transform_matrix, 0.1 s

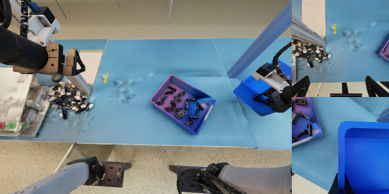R 279 -391 167, 37 16 -91, 56 -83 8, 7. L 276 251 320, 48 0 -88, -1 -100 -1, 93. Camera 55 3 566, 48 5 -88, 5 -100 -3
right matrix: 0.744 0.557 0.370 0.279 0.537 -0.827 0.164 -0.391 0.397 0.076 -0.915 0.167; gripper: 0.007
left matrix: 0.877 -0.006 0.481 0.276 -0.008 -1.000 0.003 0.251 0.481 -0.007 -0.877 0.320; gripper: 0.093

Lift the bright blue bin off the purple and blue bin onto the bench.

right matrix: 0.709 0.571 0.414 0.284 0.569 -0.810 0.144 -0.432 0.417 0.134 -0.899 0.118; gripper: 0.000
